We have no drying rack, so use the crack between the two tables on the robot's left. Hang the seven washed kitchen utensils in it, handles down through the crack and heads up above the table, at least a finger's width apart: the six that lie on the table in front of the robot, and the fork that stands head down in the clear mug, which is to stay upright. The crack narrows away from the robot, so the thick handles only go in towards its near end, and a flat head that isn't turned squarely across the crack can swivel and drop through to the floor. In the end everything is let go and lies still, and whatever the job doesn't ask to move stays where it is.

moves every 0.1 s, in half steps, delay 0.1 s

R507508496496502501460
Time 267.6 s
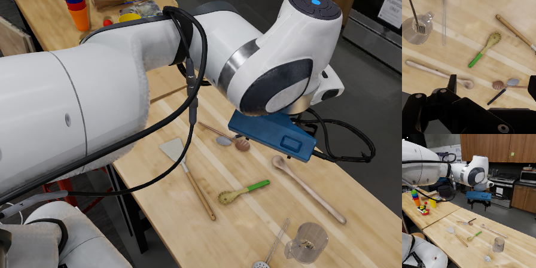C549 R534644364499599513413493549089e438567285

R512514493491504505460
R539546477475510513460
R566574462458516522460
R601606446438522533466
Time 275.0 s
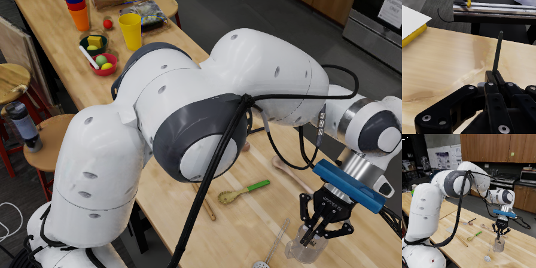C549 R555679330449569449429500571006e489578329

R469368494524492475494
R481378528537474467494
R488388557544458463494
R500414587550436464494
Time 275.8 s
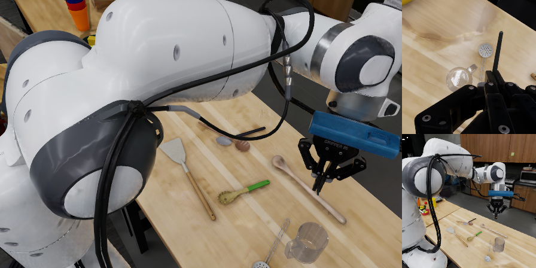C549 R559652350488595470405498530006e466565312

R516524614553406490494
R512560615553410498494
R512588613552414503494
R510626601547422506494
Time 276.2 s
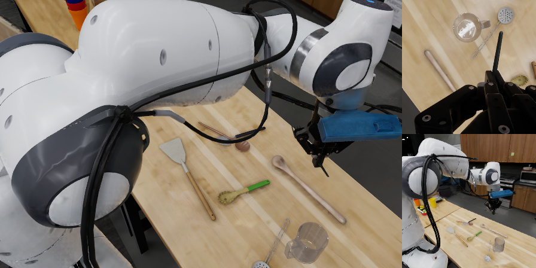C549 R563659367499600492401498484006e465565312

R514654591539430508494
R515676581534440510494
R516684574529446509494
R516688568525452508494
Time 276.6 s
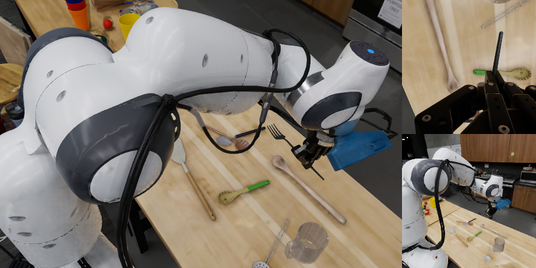C549 R564682380491599509412497452006e473569321

R519688563523456508494
R519678557519462507494
R523672554518468506494
R523646541513478503494
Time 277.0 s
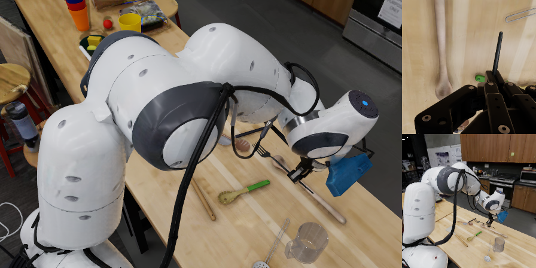C549 R564711387482597515425497434006e486579334

R521624532511486501494
R519586524508492498494
R516558521507496496494
R513528517507500496494
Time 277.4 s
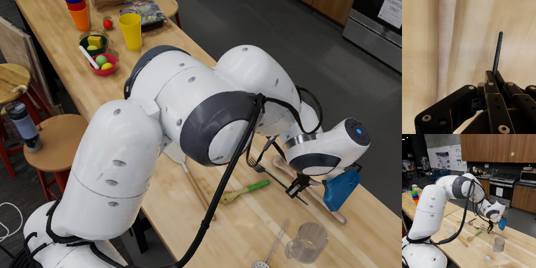C549 R565729389479597515430496429006e495588342

R510510514507502496494
R507498512507502496494
R507492511507502496494
R505494509507502496494
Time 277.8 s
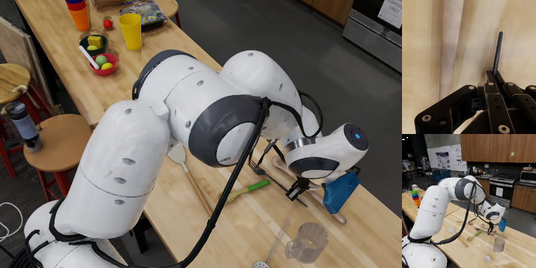C549 R566731389479597516430497429006e497590343

R505494509505502497494
R505494509505502497494
R502494508
R499494504
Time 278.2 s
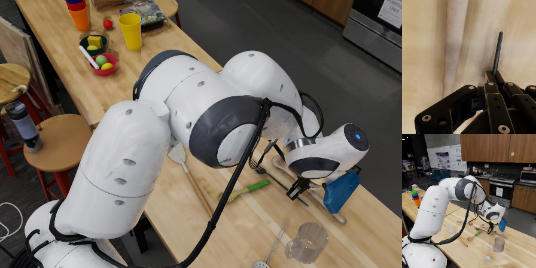C549 R567731391480596518429499429006e498591343

R498496501
R498496499
R495496497
R495496497
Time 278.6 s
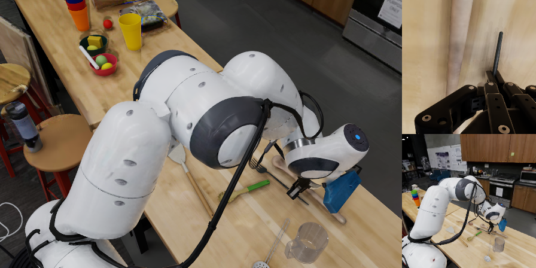C549 R567731391481596519429499430006e498590342

R495496497
R495496497
R495496497
R496496499
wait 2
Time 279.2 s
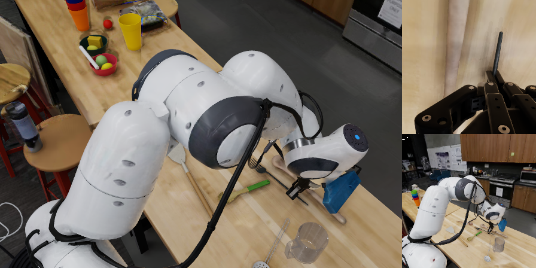C549 R567730391481596519429500430006e497590342

hold
hold
hold
R502502499500500500522
R502502499500500500522
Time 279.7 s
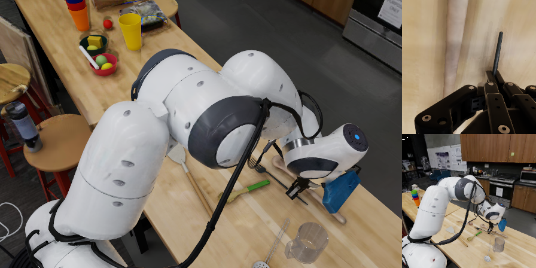C549 R566730391481596519429500430007e497590342

R502502499500500500521
R502502499500500500511
hold
hold
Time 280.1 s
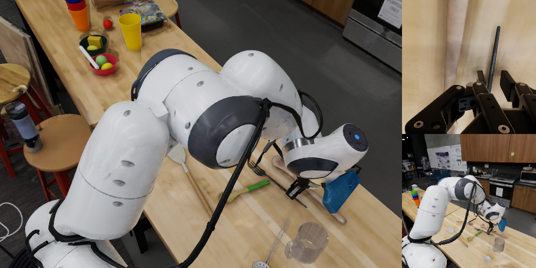C549 R566730391481596519429500430028e497589342

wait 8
R500494500
R501488502
R492466508494500493500
R484444517489500489500
R459434540472500472500
R432432555456502458500
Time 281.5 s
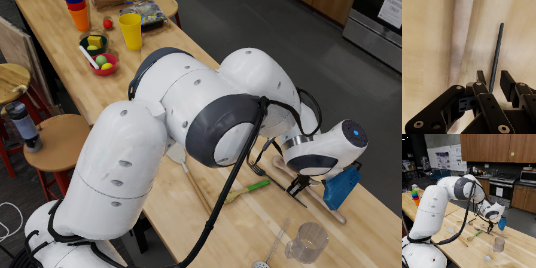C549 R567726393485598515430501429028e492588343

R408444574444502447518
R417462562457504456518
R417470562454504450515
R424472558445506440505
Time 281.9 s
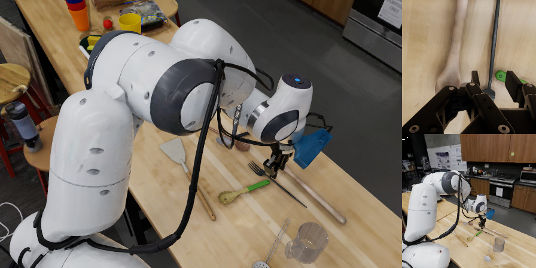C549 R553720406507599491432499427046e477584351

R421468569433508429500
R418470582432508425500
R429470591434506424500
R469474570450506437500
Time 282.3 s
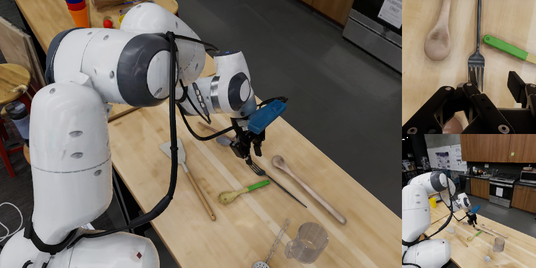C549 R536717416534586462431496428046e462587361

R503478549464504450500
R531478525478506464500
R542474509487506475500
R538470502492506479500
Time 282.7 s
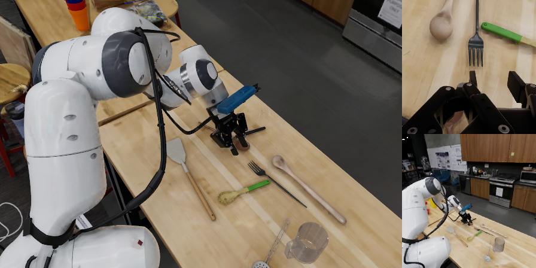C549 R532718422547574451431496428046e453596370

R529470500495506483500
R521472501496504485500
R517474502496504486500
R513480503499504488500
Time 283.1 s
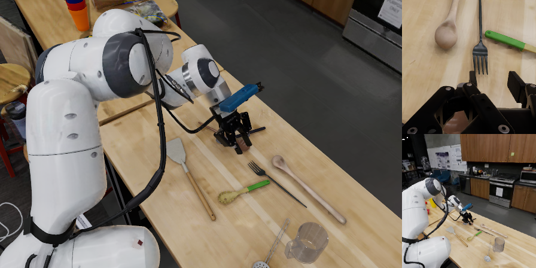C549 R535715422549571450430498429046e453597371

R509488502500502492500
R504496501
hold
hold
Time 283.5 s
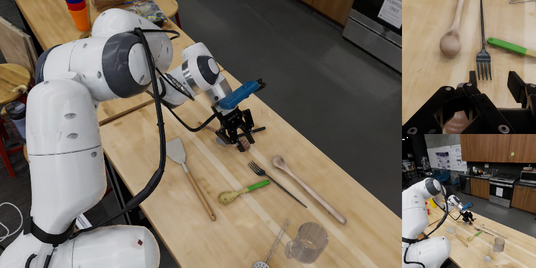C549 R536714422551570449429500430046e453598372

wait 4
R501504498
R503510495
R512534484
R522556475
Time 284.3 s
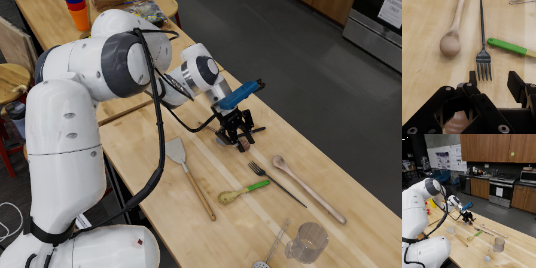C549 R536714421551569449429500430046e452599372

R531576469
R537586467
R534578472
R527564478
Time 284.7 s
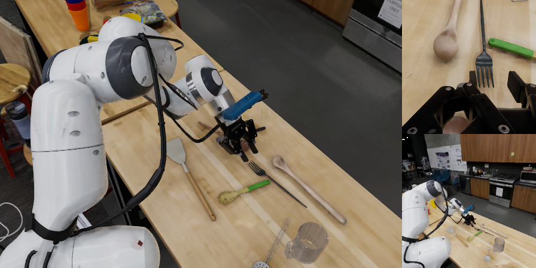C549 R541724416551568447429499430046e454602375

R516546490
R507530496
R502520499505498503500
R499514502505500503500
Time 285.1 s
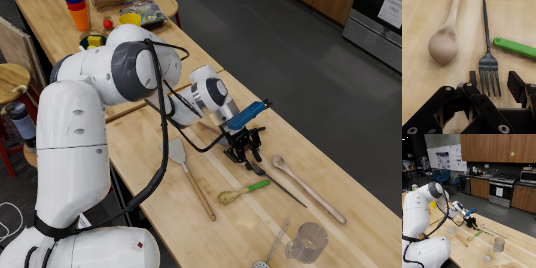C549 R543728414552567447429499430046e455605376

R499514502505500503500
R499514502505500505500
R499514502505498505500
R499514502505498505500
R498510501
R498504499
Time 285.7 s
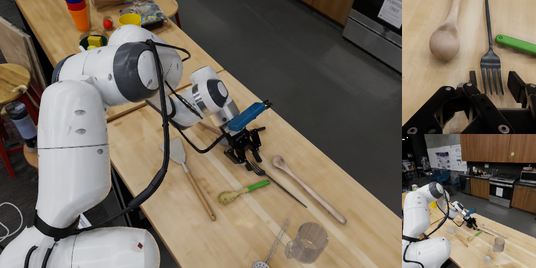C549 R543730415551569448429500429046e456605376

hold
R496496499
R496494499
R496494499
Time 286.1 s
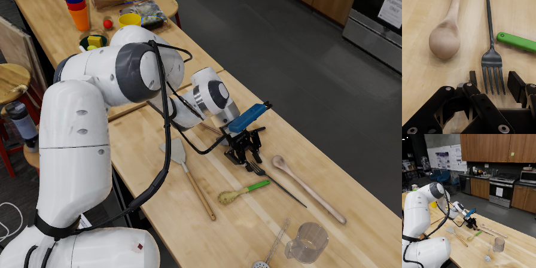C549 R543730415551569449429500429046e456605376

R498494499
R499496498
hold
hold
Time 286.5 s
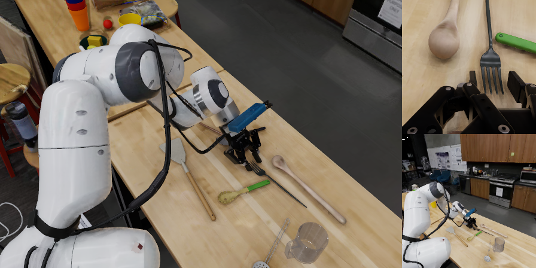C549 R543729415551570449429500429046e456605376

hold
hold
hold
R500502500499500498460
R500502500499500498460
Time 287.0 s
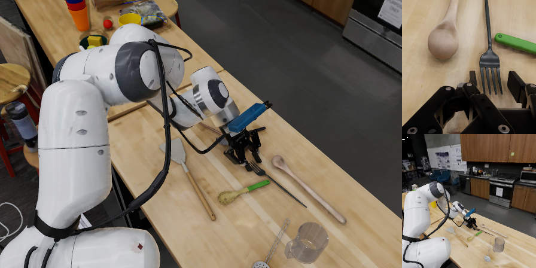C549 R543729415551570449429500429043e456604376

R500502500499500498460
R501502502500500500467
R501500502500500500476
R501500502500500500476
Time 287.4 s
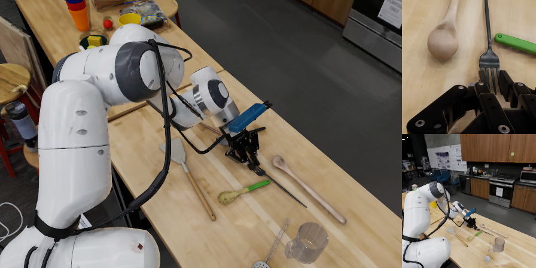C549 R543729415551569449429500429024e456604375

R501500502500500500476
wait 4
R501496502
R501490502
R499464502
R497438505500502500490
R487398512503508503490
R476364517506514509490
R456336530512524513490
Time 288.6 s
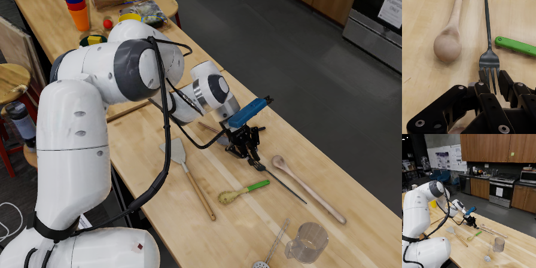C549 R542721417550571450428502431024e457599372

R437324542518532520490
R417326555524540527490
R407334564527542530490
R398350575533546530490
